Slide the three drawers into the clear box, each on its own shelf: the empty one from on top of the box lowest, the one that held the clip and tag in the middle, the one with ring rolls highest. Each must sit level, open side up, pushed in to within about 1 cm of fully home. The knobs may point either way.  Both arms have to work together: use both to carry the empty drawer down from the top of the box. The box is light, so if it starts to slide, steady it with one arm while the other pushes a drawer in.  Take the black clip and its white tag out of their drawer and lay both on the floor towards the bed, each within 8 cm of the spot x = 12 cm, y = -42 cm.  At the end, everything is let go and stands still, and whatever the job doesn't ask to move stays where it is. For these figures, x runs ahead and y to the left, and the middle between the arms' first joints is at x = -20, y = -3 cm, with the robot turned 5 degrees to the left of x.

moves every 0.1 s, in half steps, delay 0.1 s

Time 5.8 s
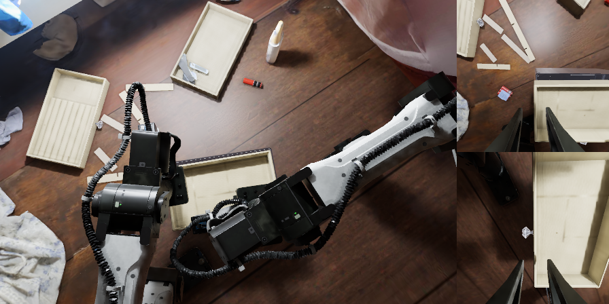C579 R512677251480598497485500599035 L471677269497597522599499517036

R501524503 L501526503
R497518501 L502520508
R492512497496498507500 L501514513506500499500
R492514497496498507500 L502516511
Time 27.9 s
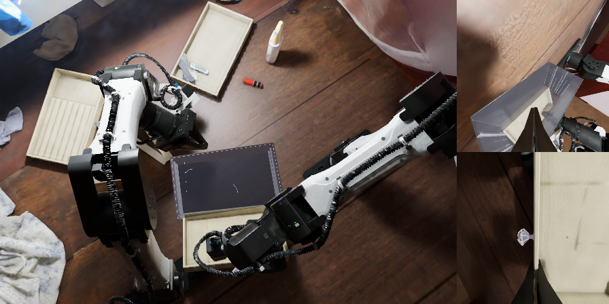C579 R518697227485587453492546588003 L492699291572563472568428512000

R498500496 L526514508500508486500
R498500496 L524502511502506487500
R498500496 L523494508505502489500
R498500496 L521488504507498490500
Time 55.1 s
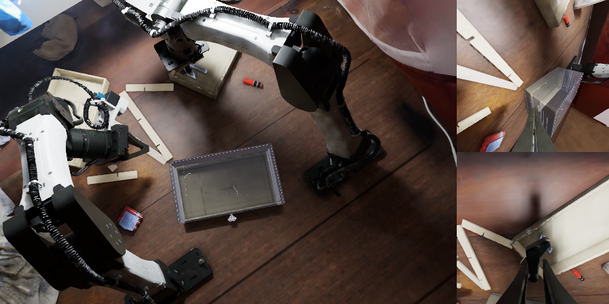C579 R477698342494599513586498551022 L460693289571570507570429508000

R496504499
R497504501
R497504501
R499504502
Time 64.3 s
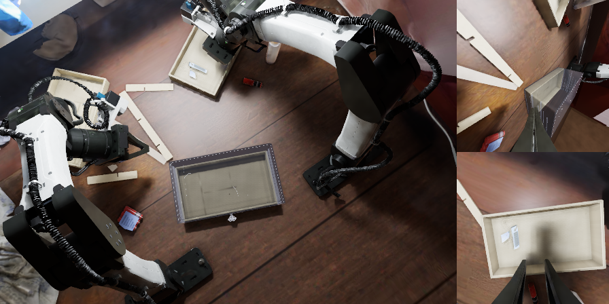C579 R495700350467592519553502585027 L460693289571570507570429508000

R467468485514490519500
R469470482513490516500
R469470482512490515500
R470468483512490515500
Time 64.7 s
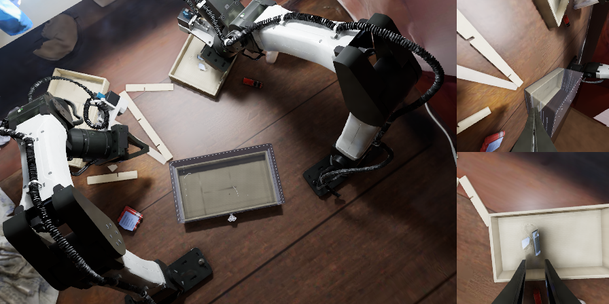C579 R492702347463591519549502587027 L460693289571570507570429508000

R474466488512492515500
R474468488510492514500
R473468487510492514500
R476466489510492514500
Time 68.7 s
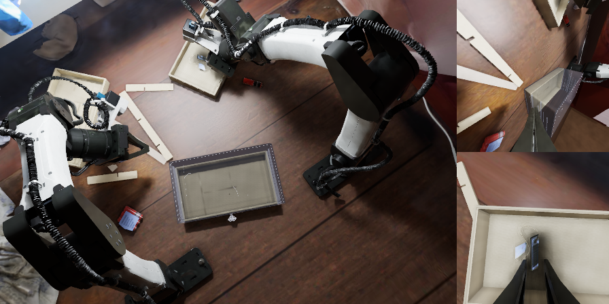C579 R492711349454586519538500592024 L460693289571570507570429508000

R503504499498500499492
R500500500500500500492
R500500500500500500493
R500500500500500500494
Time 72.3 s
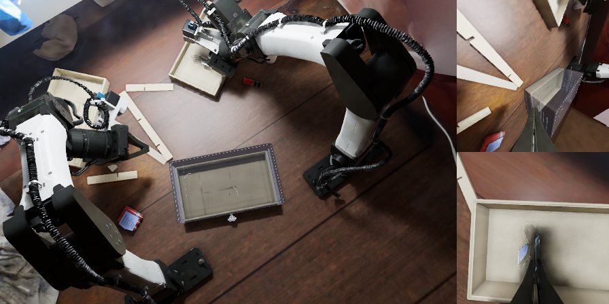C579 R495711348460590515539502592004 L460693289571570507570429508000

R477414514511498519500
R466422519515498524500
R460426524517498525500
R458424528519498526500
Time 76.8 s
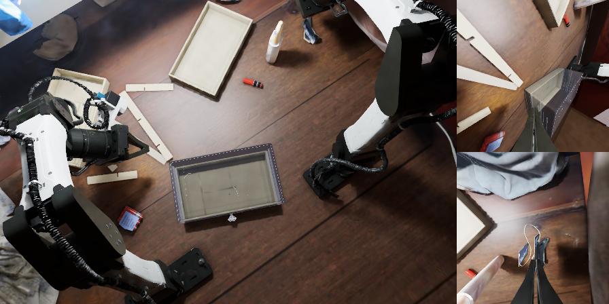C579 R551693373488594532592499538003 L460693289571570507570429508000

R543504459510500495500
R547508454511500498500
R558514433509500497500
R543506449508500498500
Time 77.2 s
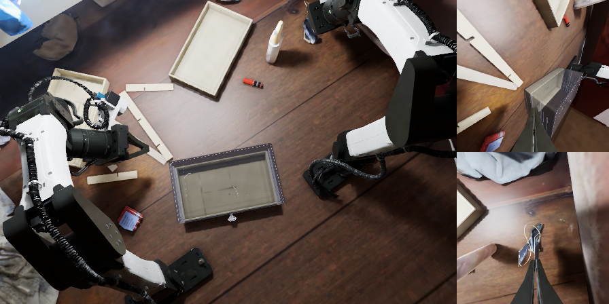C579 R558694365489592536593497536003 L460693289571570507570429508000

R535510454510496499500
R534522451509496501500
R537530443507498500500
R532536451506496499500
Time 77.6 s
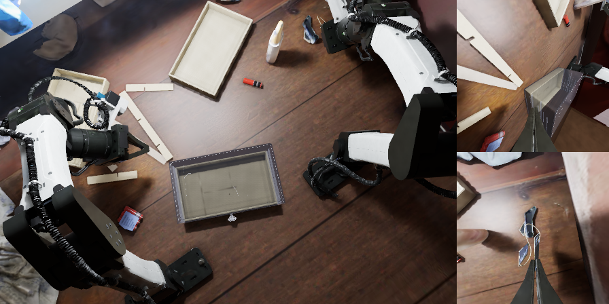C579 R565696356489591540594496534003 L460693289571570507570429508000

R522536467507494500500
R519540472504494501500
R512528482504494501500
R504522493506494499500
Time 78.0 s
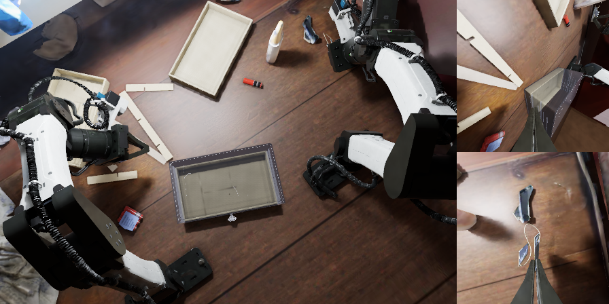C579 R569702349488590541594497534003 L460693289571570507570429508000

R502522501506494499500
R501522498
R502524497
R502524497
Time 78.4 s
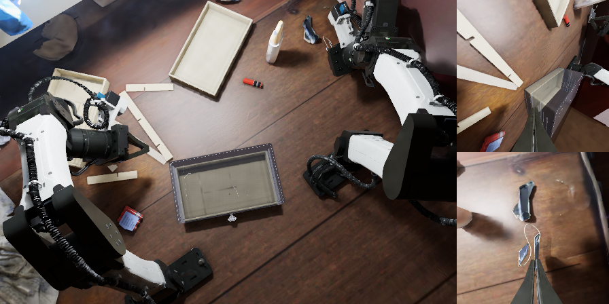C579 R569705349487589543593496535003 L460693289571570507570429508000

R503528495
R503530495
R503532492
R503534492
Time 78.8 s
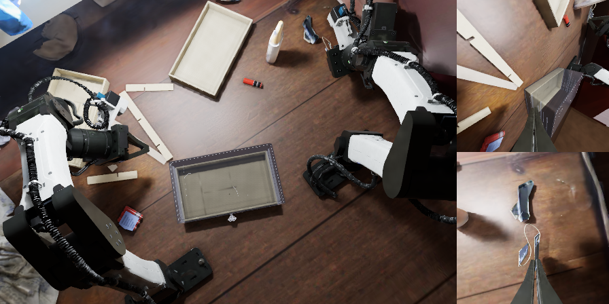C579 R569707349487588545593495536003 L460693289571570507570429508000

R503526492
R503522492
R503516492497498498523
R503516492496500499523
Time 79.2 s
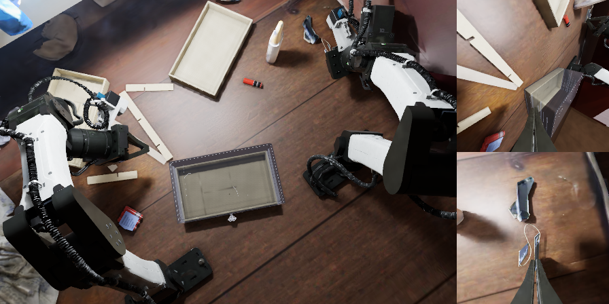C579 R570709350487588545593495536008 L460693289571570507570429508000

R502516489494500498514
R502518489494500498500
R502516489
R503510492
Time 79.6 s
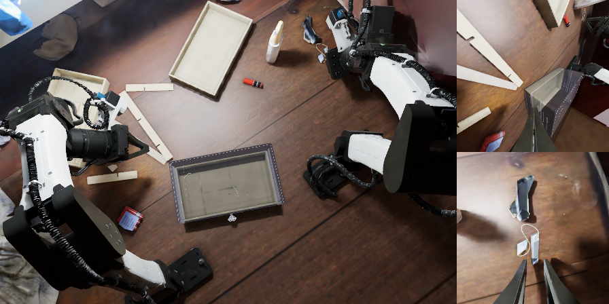C579 R569710349487589544593495536025 L460693289571570507570429508000

R502504497
hold
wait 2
R504470498498490492500
R503438495498480484500
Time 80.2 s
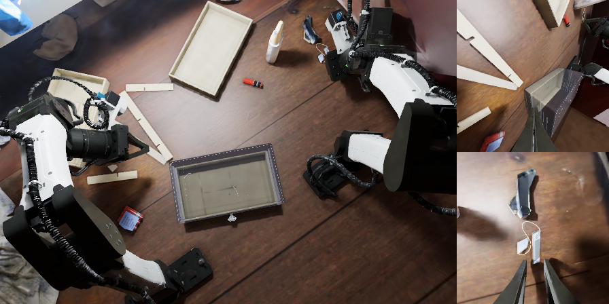C579 R569711348487589543593496537025 L460693289571570507570429508000

R498416503498470477500
R492402516499464473500
R477424528494458472500
R468448534486454470500
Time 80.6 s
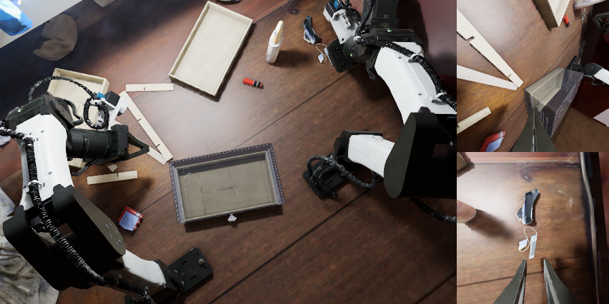C579 R568700352489589543586487549025 L460693289571570507570429508000

R463468543482454469500
R462472547483454467500
R461470553487452468500
R461470556489452469500
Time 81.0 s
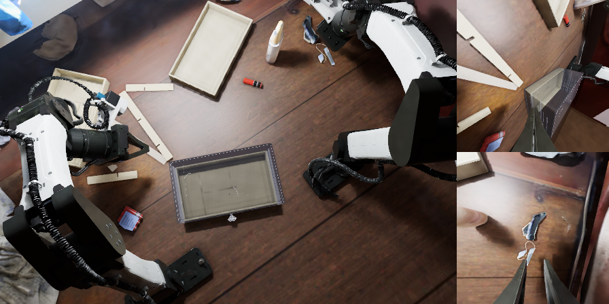C579 R561695361490593536569481569025 L460693289571570507570429508000

R476478532491466477500
R474484533493466478500
R469486537491464480500
R469488537492468483500
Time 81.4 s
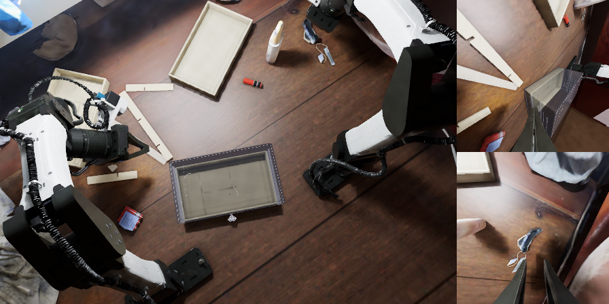C579 R557692369493594533555476580025 L460693289571570507570429508000

R464488544493464481500
R462488544493460478500
R465488535493466481500
R458492525494462484500
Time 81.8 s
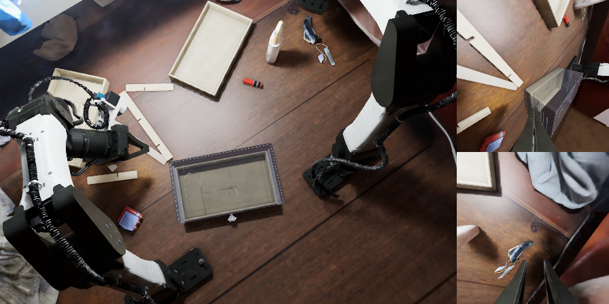C579 R549691380493595530535474590025 L460693289571570507570429508000

R452494514494458484500
R437494509494450484500
R426496500495446485500
R423498486496444488500
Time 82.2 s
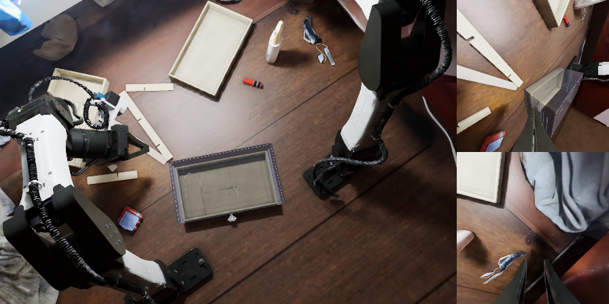C579 R540691385492595529514472595025 L460693289571570507570429508000

R423498479496444488500
R427502474497442491500
R426502471497442491500
R429504463495442490500
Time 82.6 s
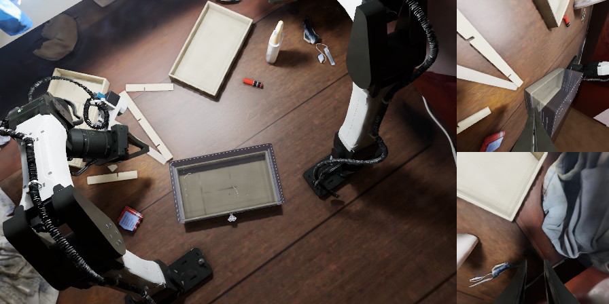C579 R529692384489596527485471595025 L460693289571570507570429508000

R427504457492442490500
R432508446490444489500
R440510439487444487500
R445514431485444486500
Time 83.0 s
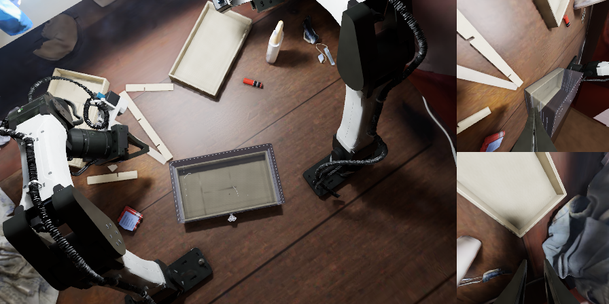C579 R519693380487596525461472588025 L460693289571570507570429508000

R448516426485444483500
R457516424485444483500
R464516424485446483500
R481514442487460487500
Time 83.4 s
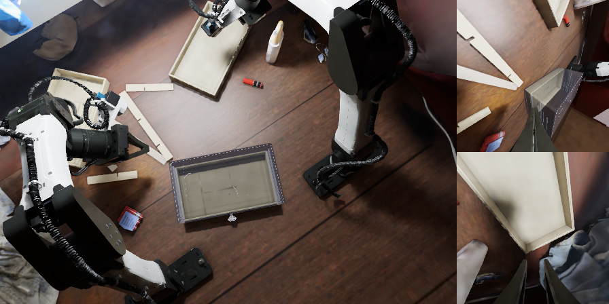C579 R509695371488597519434478572025 L460693289571570507570429508000

R496520445481464485500
R507526445475468484500
R512530441472468481500
R511526443472470484500
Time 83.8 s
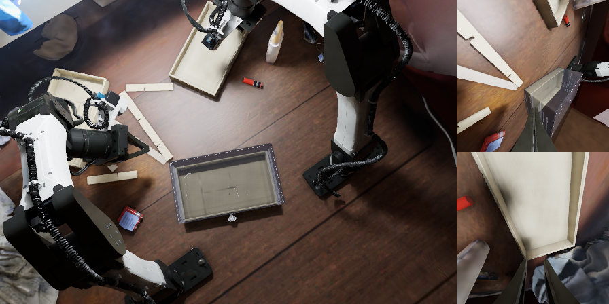C579 R507696367489598515423482561025 L460693289571570507570429508000

R508516448475474486500
R507510452477478487500
R508510455477480487500
R508510455479482489500
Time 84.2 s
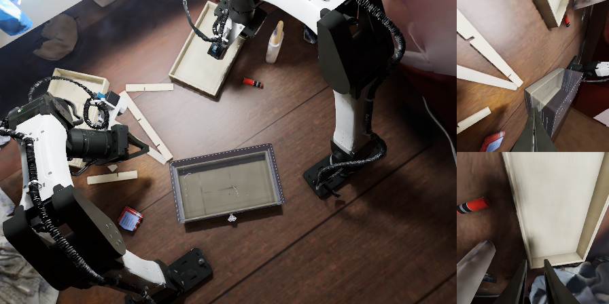C579 R509700363494600506415492552025 L460693289571570507570429508000

R510508456478482490500
R507504459479486491500
R505502463481490492500
R505500467484494492500
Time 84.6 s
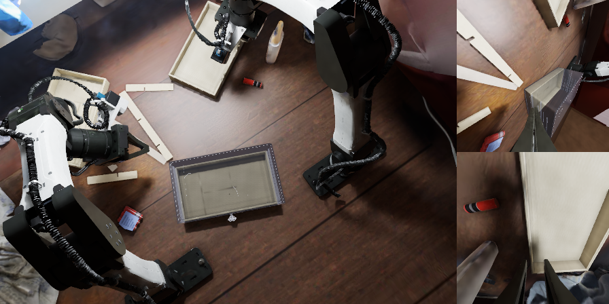C579 R509702361496600503412495547025 L460693289571570507570429508000

R502498471486496493500
R502496471487496494500
R502496471487496494500
R503498473487496494500
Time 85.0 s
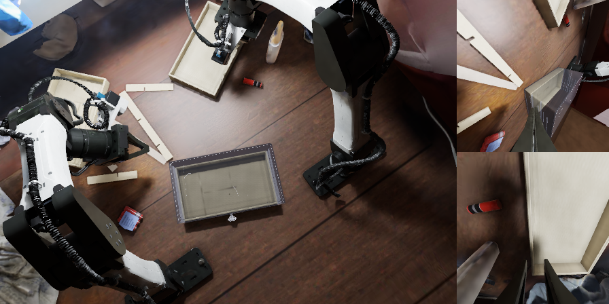C579 R509702360497600501411497545025 L460693289571570507570429508000

R505498477489498495500
R507500486492500497500
R507500490
R505500496
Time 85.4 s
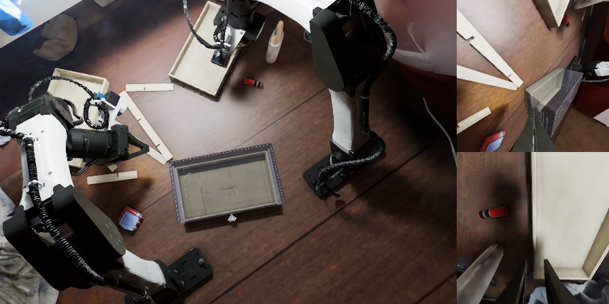C579 R509702357499600496410501544025 L460693289571570507570429508000

hold
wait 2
R502516501
R502528501
R502530501
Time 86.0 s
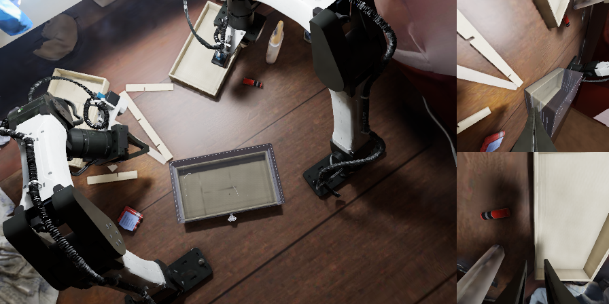C579 R509702357499600495410501544025 L460693289571570507570429508000

R497532505
R495532508
R495536508
R493536507
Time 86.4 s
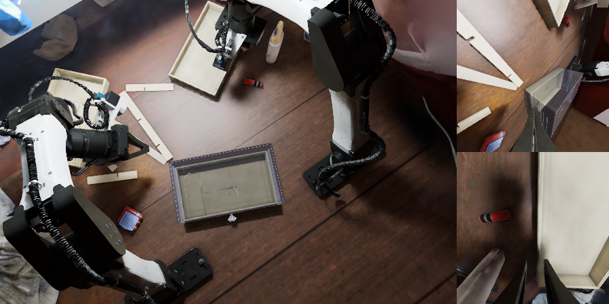C579 R510704356500600494410502544025 L460693289571570507570429508000

R492532509
R492530509505498503500
R493530507
R494528506
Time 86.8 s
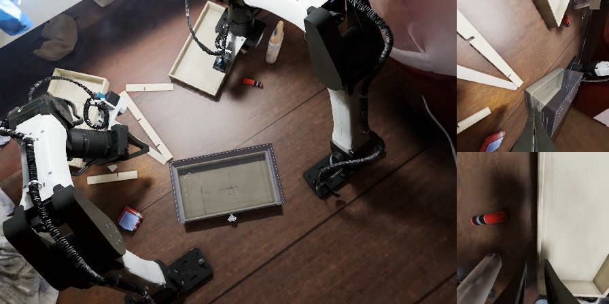C579 R510708356500600494410502544025 L460693289571570507570429508000

R493522507
R493518507
R494516506
R497516505
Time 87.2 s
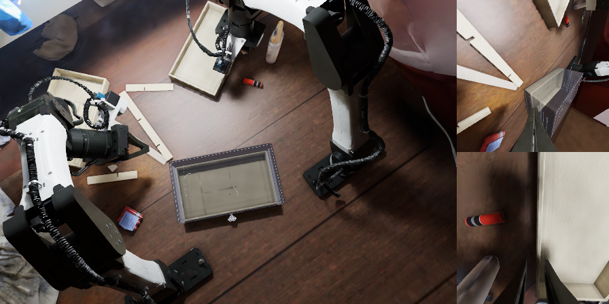C579 R510709356499600495410501544025 L460693289571570507570429508000

R497516505503500499474
R498514503503500499474
R497508505503500499491
R498508503
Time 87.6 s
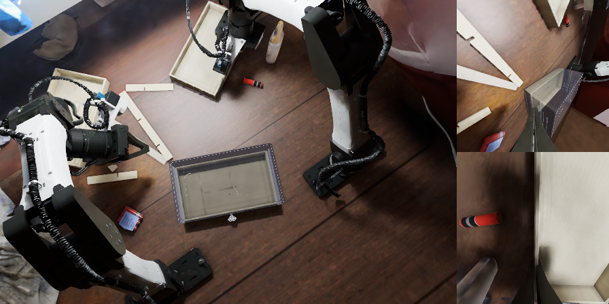C579 R510710357499600495410501544003 L460693289571570507570429508000

R498508503
R498506503
R498506503
R498506503
R498506503
R499506502
R499506502
R500506500
R500506500
R500506500
R500506500
R500506500
R500506500
R502506501
R500506500
R496482499
R492458497
R481434485502504501498
R475410472502510501498
R486414474502514501498
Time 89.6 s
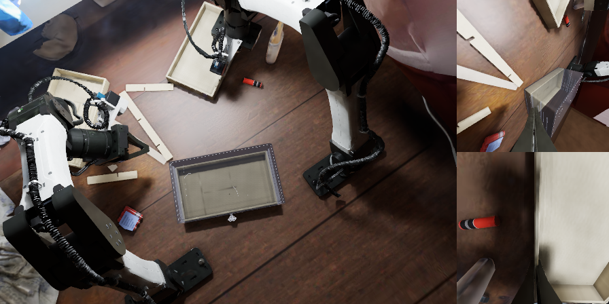C579 R508709356499600496409500542003 L460693289571570507570429508000

R489406462504520505498
R490396453505526508498
R484382440507532512498
R493394452508526510498
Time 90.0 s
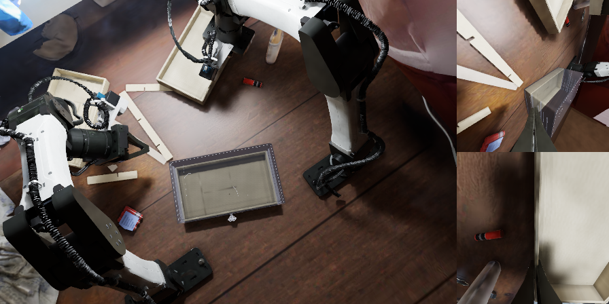C579 R503704350499600496412501547003 L460693289571570507570429508000

R501402443505530508498
R511412436503534507498
R514410421501538506498
R513416437503530507498
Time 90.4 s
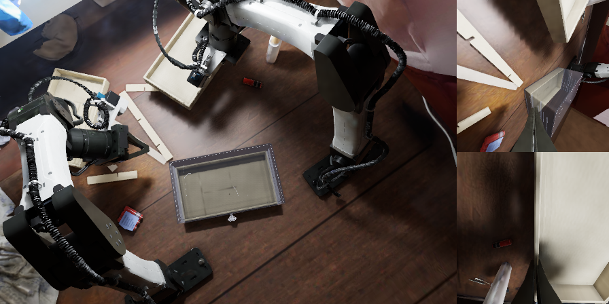C579 R499696341496600498417497556003 L460693289571570507570429508000

R519416438504532505498
R525422435502536504498
R533422421502540501498
R529424430503534502498
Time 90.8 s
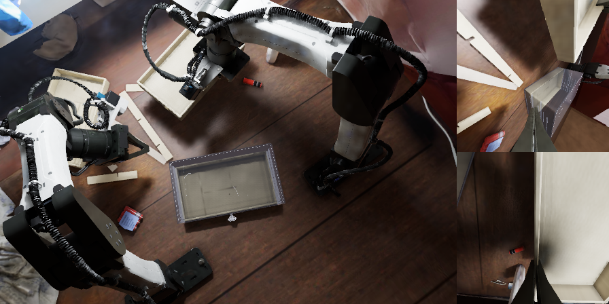C579 R499690330495600499424497565003 L460693289571570507570429508000

R532426430503538502498
R536432430503540502498
R538434420502544501498
R537438433503538502498
